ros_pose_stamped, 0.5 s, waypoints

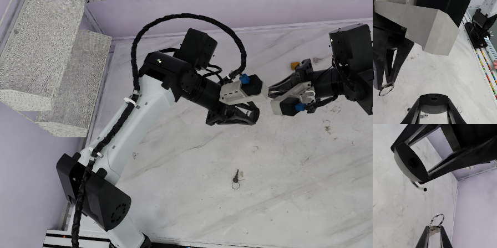R 369 -32 231, 13 88 -46, 61 29 73, 14. L 302 16 246, -13 -77 -63, -99 15 2, 32. Camera 1 2 848, 41 23 -88, 10 -97 -21
right_pose: {position: {x: 0.3695, y: -0.0322, z: 0.2307}, orientation: {x: -0.312, y: -0.795, z: -0.508, w: 0.117}}
right_gripper: {position: 0.0142}
left_pose: {position: {x: 0.3020, y: 0.0159, z: 0.2460}, orientation: {x: 0.592, y: -0.681, z: 0.274, w: 0.333}}
left_gripper: {position: 0.0323}

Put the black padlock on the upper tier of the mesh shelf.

right_pose: {position: {x: 0.3582, y: -0.0191, z: 0.2355}, orientation: {x: -0.287, y: -0.798, z: -0.514, w: 0.130}}
right_gripper: {position: 0.0000}
left_pose: {position: {x: 0.3002, y: 0.0134, z: 0.2429}, orientation: {x: 0.588, y: -0.683, z: 0.271, w: 0.339}}
left_gripper: {position: 0.0000}
